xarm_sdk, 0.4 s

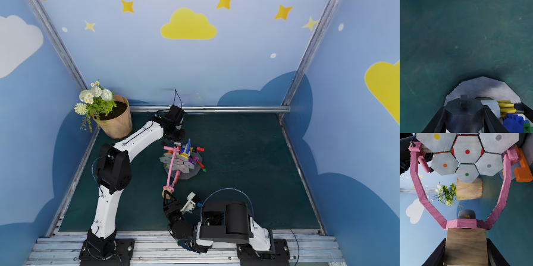R 178 78 117, 90 45 -1, -1 -1 -100, 38. L 478 56 123, 44 -11 -89, -23 -97 0, 42. Camera -122 -54 889, 63 0 -77, 0 -100 0
right.set_servo_cartesian([177.6, 77.8, 117.2, -90.6, 0.0, -63.5])
right.set_gripper_position(343)
left.set_servo_cartesian([478.5, 55.7, 122.8, 179.9, -27.2, -13.3])
left.set_gripper_position(380)

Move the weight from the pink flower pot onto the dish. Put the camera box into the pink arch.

right.set_gripper_position(0)
left.set_servo_cartesian([478.9, 55.7, 121.7, 179.7, -26.9, -13.2])
left.set_gripper_position(477)
